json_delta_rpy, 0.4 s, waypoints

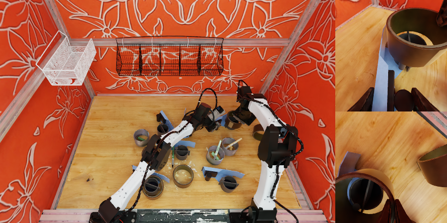R 464 -349 97, 21 -26 -94, -77 -64 0, 7. L 493 -218 52, 36 -76 -53, -90 -43 -1, 53. Camera -126 68 894, 64 0 -77, 0 -100 0

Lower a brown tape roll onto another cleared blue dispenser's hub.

{"right": {"position": {"x": 4.0, "y": 0.0, "z": -26.0}, "rotation": {"roll": -0.5, "pitch": -1.5, "yaw": 0.2}, "grip": 0.00}, "left": {"position": {"x": -0.1, "y": 0.1, "z": 0.0}, "rotation": {"roll": -0.2, "pitch": 0.2, "yaw": 0.3}, "grip": 0.13}}
